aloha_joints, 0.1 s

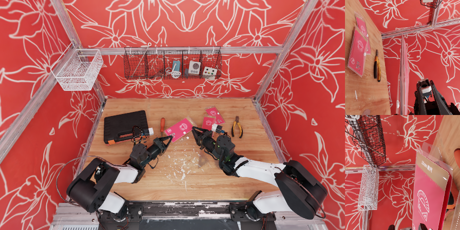R joints 39 81 30 46 1 91, 325 -50 201, 80 60 -8, -7 -3 -100, 22. L joints -29 84 17 66 19 -77, 298 74 171, 67 -74 0, -15 -14 98, 9. Camera -133 58 875, 64 0 -77, 0 -100 -1
[-0.507, 1.473, 0.297, 1.160, 0.334, -1.350, 0.09, 0.672, 1.409, 0.526, 0.795, 0.020, 1.592, 0.23]

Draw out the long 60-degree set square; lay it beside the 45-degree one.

[-0.507, 1.473, 0.297, 1.160, 0.334, -1.350, 0.05, 0.663, 1.498, 0.479, 0.916, 0.003, 1.582, 0.24]
